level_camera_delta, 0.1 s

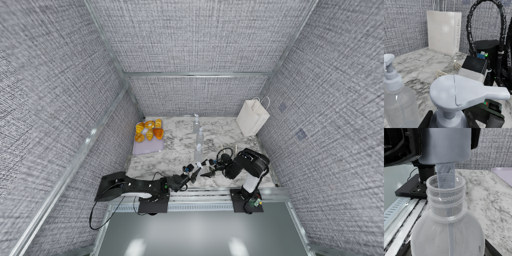R 60 795 258, -98 10 -18, -18 1 98, 65. L 42 703 251, 76 7 65, 65 -1 -76, 29. Camera 905, 0 79 62, 100 0 0

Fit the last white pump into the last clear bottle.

R500500500500500500496 L500513500496500504489
